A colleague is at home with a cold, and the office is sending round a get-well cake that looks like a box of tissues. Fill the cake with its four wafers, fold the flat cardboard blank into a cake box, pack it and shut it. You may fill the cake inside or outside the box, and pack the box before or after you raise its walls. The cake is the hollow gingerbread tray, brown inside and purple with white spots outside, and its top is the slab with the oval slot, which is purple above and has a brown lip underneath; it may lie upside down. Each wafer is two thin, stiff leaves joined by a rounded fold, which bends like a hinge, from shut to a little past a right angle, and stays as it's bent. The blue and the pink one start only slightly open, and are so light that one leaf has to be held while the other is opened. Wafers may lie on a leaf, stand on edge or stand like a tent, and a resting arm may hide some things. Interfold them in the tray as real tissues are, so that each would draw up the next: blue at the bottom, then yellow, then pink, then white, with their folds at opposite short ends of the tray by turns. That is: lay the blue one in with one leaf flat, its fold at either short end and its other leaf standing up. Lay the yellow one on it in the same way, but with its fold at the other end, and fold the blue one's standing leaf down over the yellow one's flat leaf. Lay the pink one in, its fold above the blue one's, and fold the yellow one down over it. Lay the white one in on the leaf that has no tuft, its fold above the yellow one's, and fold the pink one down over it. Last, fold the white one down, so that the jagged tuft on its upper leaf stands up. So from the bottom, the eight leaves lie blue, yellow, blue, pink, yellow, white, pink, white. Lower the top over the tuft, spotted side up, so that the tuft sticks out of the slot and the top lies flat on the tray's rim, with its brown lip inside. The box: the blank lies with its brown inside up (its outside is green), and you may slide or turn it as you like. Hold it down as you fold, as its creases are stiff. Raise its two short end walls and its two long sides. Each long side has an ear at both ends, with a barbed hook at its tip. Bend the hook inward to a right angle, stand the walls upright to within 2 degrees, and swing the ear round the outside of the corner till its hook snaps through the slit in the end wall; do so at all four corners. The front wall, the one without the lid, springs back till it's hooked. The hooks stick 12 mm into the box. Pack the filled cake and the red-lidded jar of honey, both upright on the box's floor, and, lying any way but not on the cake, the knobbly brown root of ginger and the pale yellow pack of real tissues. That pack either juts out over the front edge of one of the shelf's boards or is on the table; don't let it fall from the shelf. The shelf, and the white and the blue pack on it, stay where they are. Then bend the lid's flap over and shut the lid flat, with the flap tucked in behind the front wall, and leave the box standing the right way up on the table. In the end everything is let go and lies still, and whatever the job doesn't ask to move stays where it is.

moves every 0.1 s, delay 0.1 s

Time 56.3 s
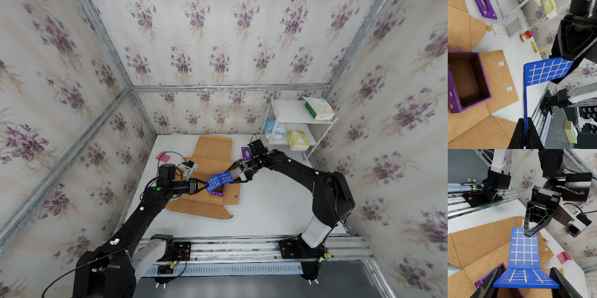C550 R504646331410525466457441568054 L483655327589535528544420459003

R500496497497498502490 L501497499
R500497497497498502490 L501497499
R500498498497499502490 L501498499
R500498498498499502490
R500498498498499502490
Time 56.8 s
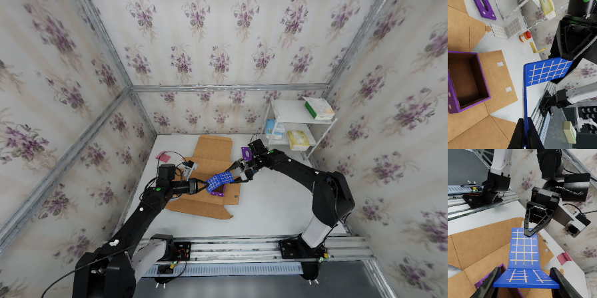C550 R504645331409524465458441569054 L483655327590534528544420460003

R500498498498499502490
R500498498
R500498498
R500499498
R500499498
R500499498
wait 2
R498499497500501498490 L501499499498498504498
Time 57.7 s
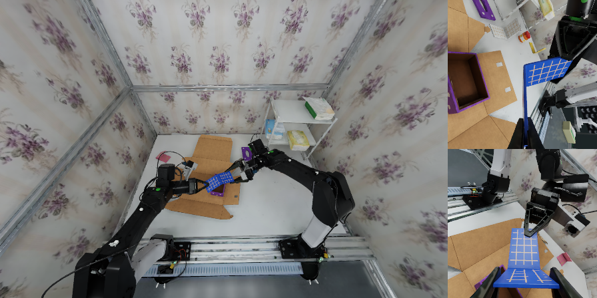C550 R504645331409523465458441569054 L483654327590534528543419459003

R497499496503504495490 L501497499496496507498
R496498495505505492490 L502495498495494509498
R495497495507507490490 L503494499495493510498
R495498496507507490490 L502496500495494509498
R495501497506506490490 L501499500495495508498
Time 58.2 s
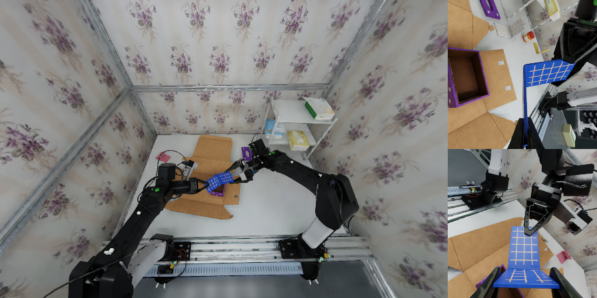C550 R503643330409527468458442570054 L483652326586540531550420465003

R495503498505505492490 L501501501496496507498
R496503497505504493490 L501502501497497506498
R497502497506503494490 L501501500499498505498
R498501497505502495490 L501500500500499504498
R498501497505502496490 L500499500500500504498
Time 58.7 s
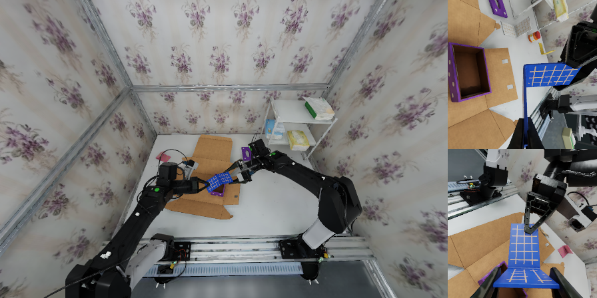C550 R503644330409531471458443571054 L483652326584544532553421470003

R499501497505502496490 L500499501500500504498
R499501497505502496490 L501500501500500504498
R499501498505502496490 L501500501501500503498
R499501498506501496490 L501500501501500503498
R499501498506501496490 L501500501501500503498
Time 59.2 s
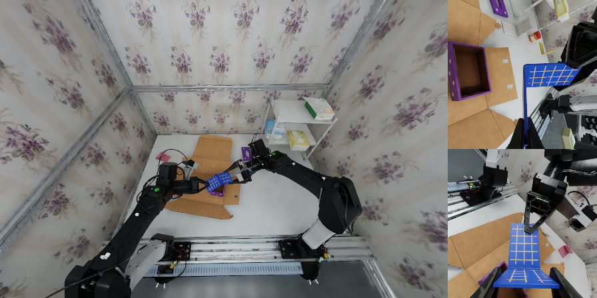C550 R502644330409531471458444571054 L483652326584545532553421471003

R499501498506501496490 L501500501501500503498
R499501498505501496490 L501500501501500503498
R499501498505502496490 L501500501501500503498
R499501498505501497490 L500500501501500503498
R499501497505501497490
R499501497504501497490
R499502497504501497490
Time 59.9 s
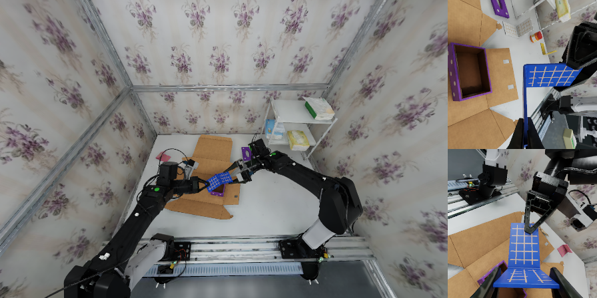C550 R502644330409532472458443571054 L483652326583546532555422471003

R499502497504501497490
R499502497504501497490
R500502497504501497490 L500502499
R500502497504501497490 L500502499
R500502496503501497490 L500502499
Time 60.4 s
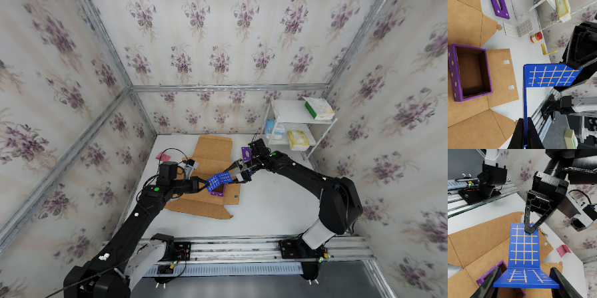C550 R502644330409532472458443570054 L483652326582546533555422470003

R500503497503501497523 L500502499500501501505
R500503497503501497523 L500503499
R501503497503501496516 L500503500
R504504500502502496500 L497506501498498501500
R505503501502503496500 L496506502497497501500
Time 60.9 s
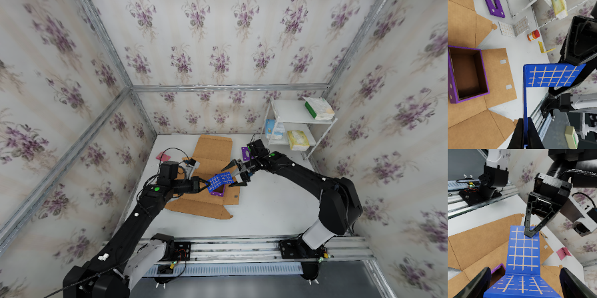C550 R501643329410531471457441569075 L485651326584545531554423467003

R505503501502503496500 L496507502497497501500
R504503501502503496500 L496506502497497501500
R505504501502503496500 L495506502497497501500
R519498505501503495500 L495506503497497501500
R532492509501504495500 L495506503497497501500
R542480509499509492500 L495507503497497501500
R548470508497514489500 L495507503497497501500
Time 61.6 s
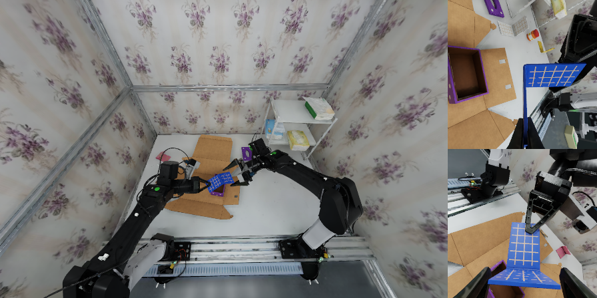C550 R505642331410533472458441569075 L485650326584545531554423467003

R542467498494518487500 L495507503497497501500
R536469494492521485500 L495507503497497501500
R532478494489524484500 L495508504493495502500
R531485499486527483500 L496509505489493503500
R531490504485529484500 L496509506482490503500
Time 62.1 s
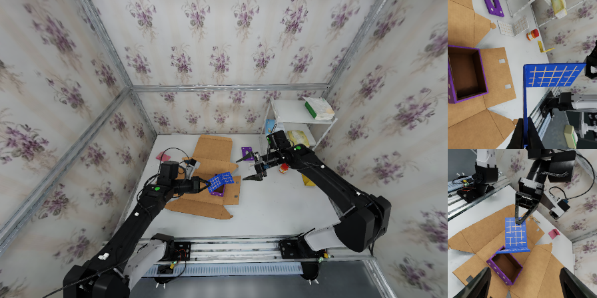C550 R517628330409539488467446578075 L485650326584545530554422468003

R532491506484531485500 L496510507477486504500
R532492506485531487500 L495513507474484505500
R533492506485532488500 L494515507471483506500
R533494506485532490500 L493516507470482507500
R533495507485532491500 L493517507469482507500
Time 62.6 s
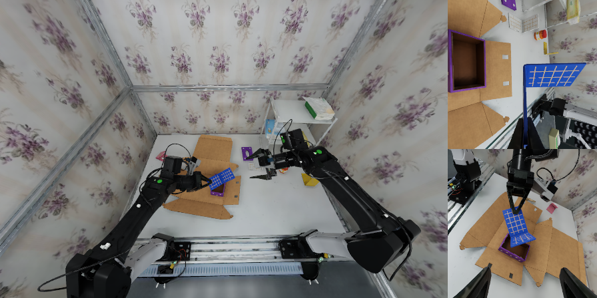C550 R525623331413548508488463592075 L486650328580553527557419491003

R533497508485532492500 L493517505469482507500
R533499508485532493500 L492518504469482507500
R533499508486532494500 L492518503469482507500
R534499508486532495500 L492517502469482507500
R534500508486533496500 L492517502469482508500
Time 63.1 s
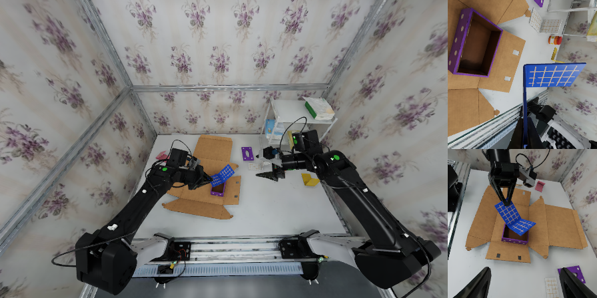C550 R533620332420555526516479596075 L487651331574564520559423524003

R535501509486533496500 L492517501469483508500
R535503509486533497500 L491517501469483508500
R535503509487533497500 L491518499468483508500
R536503509488533498500 L491518498468483508500
R536503509488533498500 L491517498468483509500
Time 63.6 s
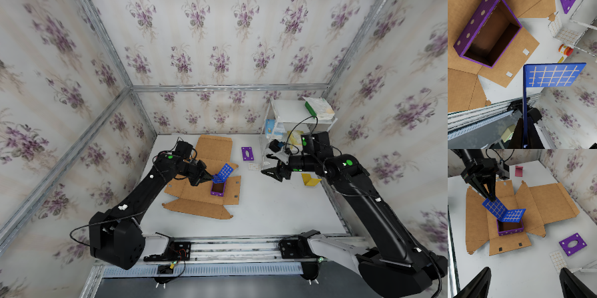C550 R541620334431560540546494588075 L487652334570571510556437554003

R537505509488533498500 L491517497468483509500
R536506509488533499500 L491516497467484509500
R536506509488533499500 L491517495467484509500
R537505508489533499500 L491516494467484509500
R538506508489533499500 L490516493466484509500
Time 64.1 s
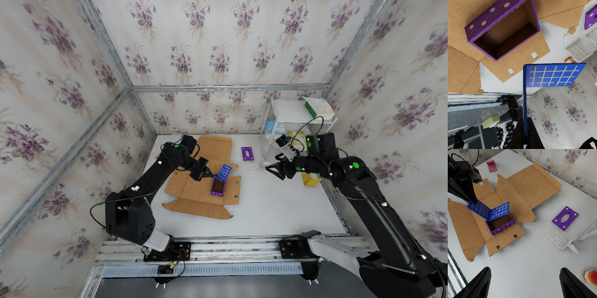C550 R549622337444566550572509569075 L488654337566575498549459577003

R538505508490533499500 L490515493466483508500
R538505508491533499500 L491515492466484508500
R538505507492533499500 L491514490467485507500
R532502506495526498500 L491511490473488506500
R526500504497519497500 L490509489480491505500
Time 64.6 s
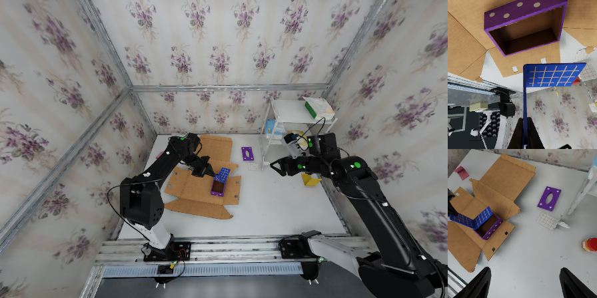C550 R558625339460572557590520539075 L489657339564576484539486591003

R520499502499513496500 L490507488484493505500
R518498501500509496500 L490507489487494504500
R516497501501508496500 L490507490488494504500
R516497501501507495500 L490508491489495504500
R515497501501506495500 L490508491489495504500
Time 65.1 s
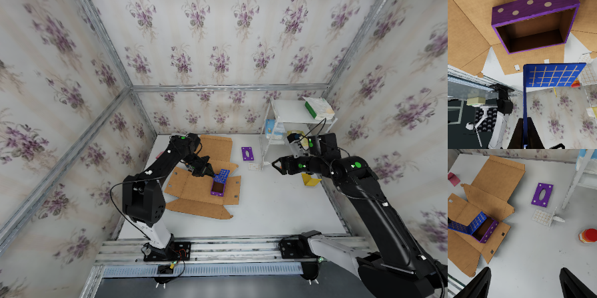C550 R560625340462573557592521533075 L489657338564575483537490592003

R515497501502506495500 L490508491489495504500
R515497501502506495500 L490508491489495504500
R515497501502506495500 L490508491489495504500
R515497501502506495500 L490508491489495504500
R515497501502506495500 L490508491489495504500
R515497501502506495500 L491508491490496504500
R513497501502505496500 L494508492492498503500
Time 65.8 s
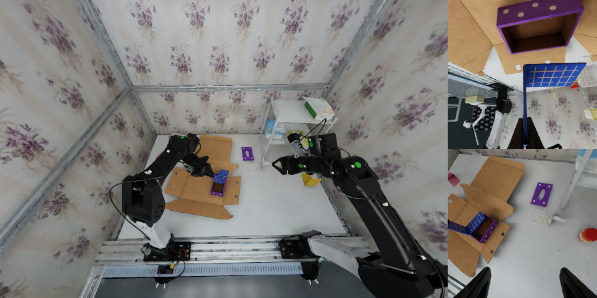C550 R561625340464573558593520532075 L487657338563575481534495594003

R509497500501504497500 L496507493495499503500
R505497500501502498500 L497506495496500502500
R503498500 L497506496497500502500
R502499500 L497506496497500502500
R502499500 L498506497497500502500
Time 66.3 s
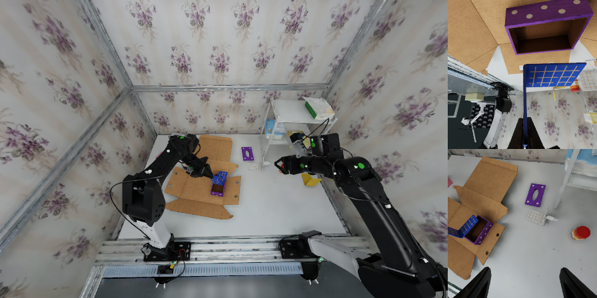C550 R563625340467573559594518530075 L487657337563575480533498594003

R502499500 L498506496497500502500
R502499500 L498506497498500502500
R502499500 L498505497
R502499500 L498505497
L498505497
L498505497
L498505497
L498504498
L498503499
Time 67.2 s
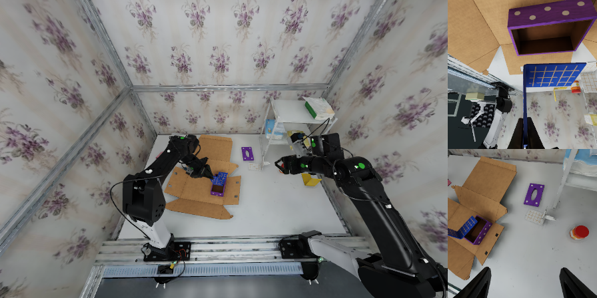C550 R563625340468573560594518529075 L487658336563575479533499594003

L498502499
L498502499
L498502499
L498502499
L498502499
L498502499
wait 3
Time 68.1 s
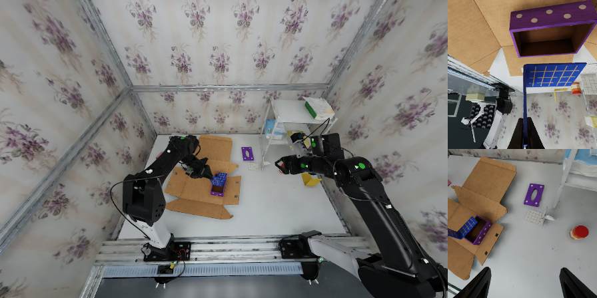C550 R563625340468573560594518529075 L486658336562576478533500594003

R506503502497508501500 L500501501495498501500
R513506504495515502500 L500503502491496501500
R519510506493522503500 L499510503492496501500
R522513507491526504500 L498515505496497500500
R524516508490528504500 L499512505
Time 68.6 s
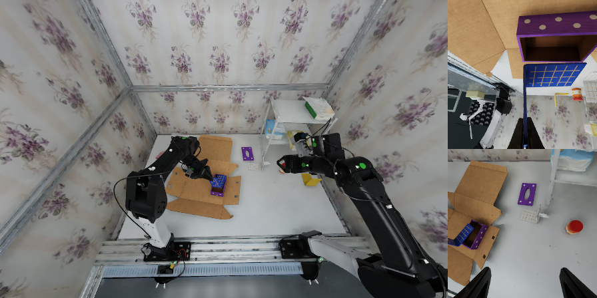C550 R568625341476575562597520514075 L486662336561575474531508595003

R524518509489529504500 L500511505
R524519509490529504500 L501507507
R524518508491530503500 L501504507
R525519507491530503500 L501502506
R526520506491530502500 L502501505
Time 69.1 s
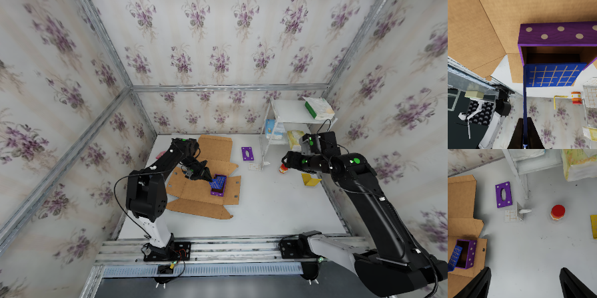C550 R575630343491580559596524483075 L485664336561575474530509595003

R527521506492530501500 L502501505
R526521506492530501500 L502501505
R526521505493531500500 L502501505
R527523505493531499500 L502501505
R527523504493531498500 L502501505
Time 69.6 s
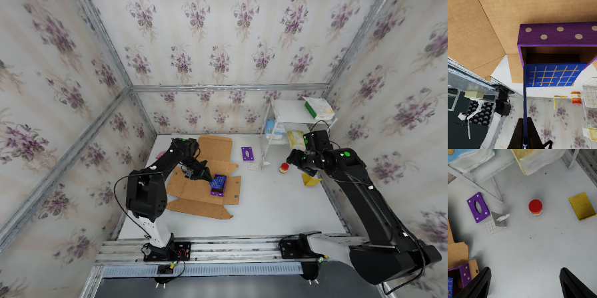C550 R584636345509585552583522450075 L485664336561575474530509595003

R528524503493531497500 L502501504
R528525502493531496500 L501500503
R529524501494531495500 L501499502
R529524501495531494500 L501499501
R529525500495531493500
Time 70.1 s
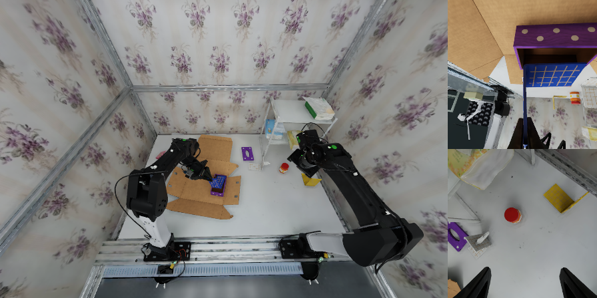C550 R592644347526588539561516423075 L485665337561575475530508595003

R530526499494531491500
R530527497494530490500
R530527496495530488500
R530526495495529487500
R531527494495529486500
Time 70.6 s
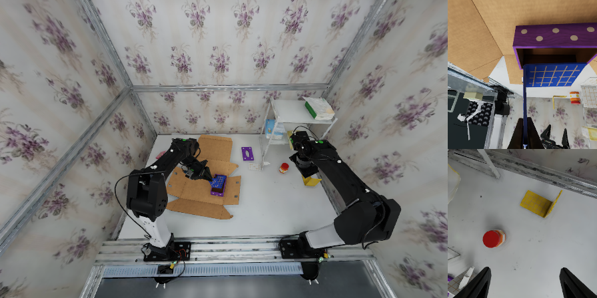C550 R602654349545587521530508405075 L485665337561575475530508595003

R531528493494528484500
R529526492495526484500
R527523491495523483500
R525519490495519484500
R523517489495517484500
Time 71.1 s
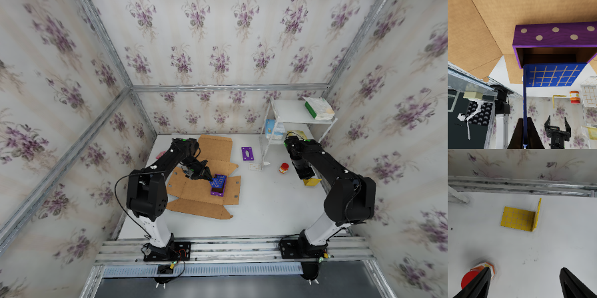C550 R610665349560580502501502400075 L485665337561575475530508595003

R519513489495513486500
R515510489495510488500
R512506490495507490500
R510505489494505491500
R509504489493504493500
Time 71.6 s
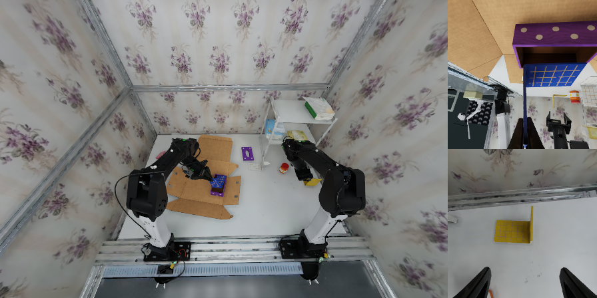C550 R614669349566575495489503401075 L485665337562575475530508595003

R507503489493502494500
R507502490493502494500
R506502490493501494500
R506502490493501494500
R506502490492501495500
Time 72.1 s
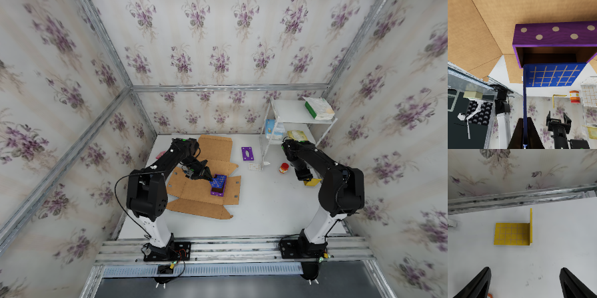C550 R614669349567574495488504401075 L485665337562575475530508595003

R505503490492501495500
R505503490492501495500
R505503489492501495500
R505503489492501495500
R505503489492500495500
R505503489492500495500
R505503489492500495500
R505503489492500495500 L500501500500498500500
R505503490492500495500 L500503499501496501500
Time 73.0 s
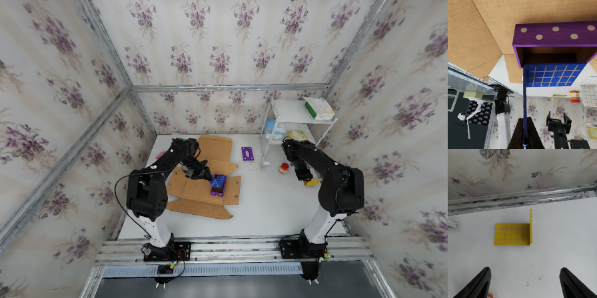C550 R614669349567574495488504401075 L485665337562575475530508595003

R505503489492500495500 L501504499502494501500
R505503490493500496500 L501501499504494501500
R504503491494500496500 L502495501507495501500
R504503491494500497500 L502493503507496501500
R503503491494500497500 L502494503506497501500
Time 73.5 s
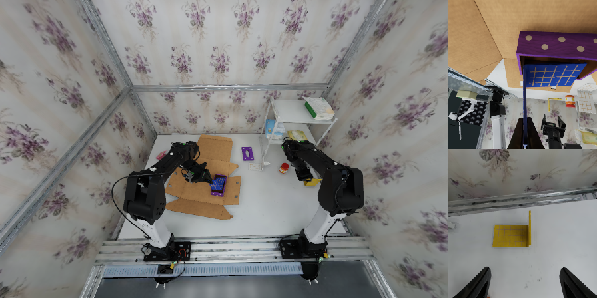C550 R615668348568573494488503401075 L485668336562575478523509597003

R503504491494501497500 L501496502505498502500
R503504491494501497500 L500496500504499502500
R503503491494500497500 L500494500505500502500
R503503492494500497500 L500494500505501501500
R503503492494500497500 L500494499504501502500
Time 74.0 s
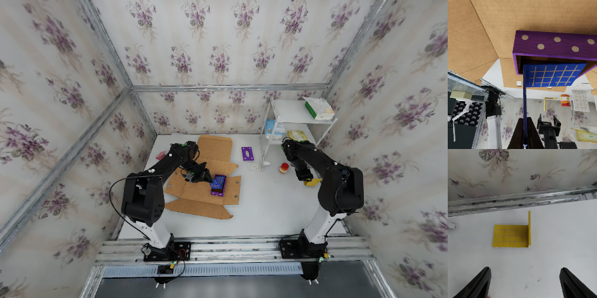C550 R615668348568573494488503401075 L485668337563575481520508598003

R503503492494500497500 L500495499504501502500
R503503492494500497500 L500495499504501502500
R503504492494500497500 L500495499504501502500
R503503492494500497500 L500495499504501502500
R502503494496500498500 L500495499504501502500
